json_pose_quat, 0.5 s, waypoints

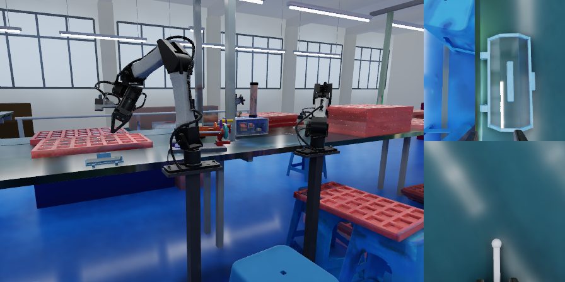R 370 -613 14, 27 42 -87, 84 -54 0, 18. L 244 552 137, -16 51 -85, 98 1 -18, 25. Camera -882 649 288, 89 -42 -18, -43 -90 0
{"right": {"position": [0.370, -0.613, 0.014], "rotation": [0.122, -0.848, -0.463, -0.228], "gripper": 0.018}, "left": {"position": [0.244, 0.552, 0.137], "rotation": [0.249, -0.692, -0.666, -0.124], "gripper": 0.025}}

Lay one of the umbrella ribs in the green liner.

{"right": {"position": [0.371, -0.612, 0.014], "rotation": [0.123, -0.848, -0.462, -0.231], "gripper": 0.008}, "left": {"rotation": [0.249, -0.692, -0.666, -0.125], "gripper": 0.024}}
